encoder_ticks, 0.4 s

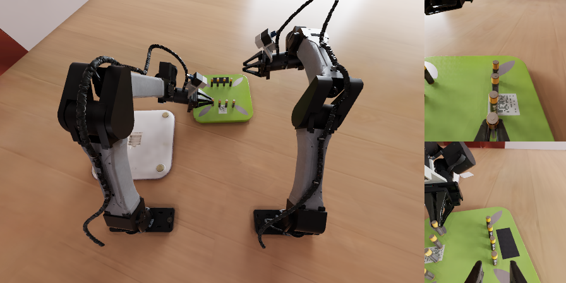R joints -5 156 148 -73 -72 -80, 545 -118 134, 13 94 -30, 99 -14 -1, 28. L joints -7 131 81 -14 71 61, 434 20 65, 4 -96 -29, -100 -4 1, 9. Camera 54 4 556, 38 1 -92, 2 -100 0
1987,3826,3733,1220,1226,1138,28,1970,3536,2973,1889,2856,2747,9

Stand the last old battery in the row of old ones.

1987,3826,3731,1220,1226,1138,28,1969,3540,2966,1895,2848,2746,0
